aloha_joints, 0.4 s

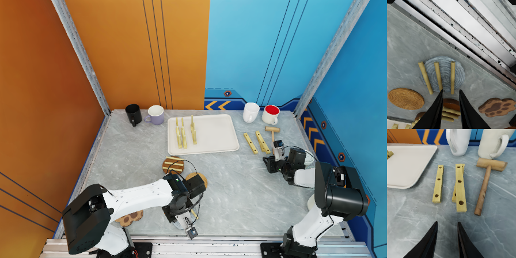R joints -12 100 34 25 -24 -13, 399 -318 28, 76 25 -60, 26 -96 -8, 34. L joints -58 85 52 -58 0 89, 124 107 56, 0 0 -100, -55 84 0, 28. Camera -129 51 874, 65 0 -76, 0 -100 0
[-1.006, 1.475, 0.909, -1.006, -0.001, 1.554, 0.30, -0.206, 1.750, 0.599, 0.431, -0.412, -0.231, 0.37]

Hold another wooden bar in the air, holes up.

[-1.006, 1.475, 0.909, -1.006, -0.001, 1.554, 0.31, -0.255, 1.741, 0.615, 0.521, -0.462, -0.271, 0.37]
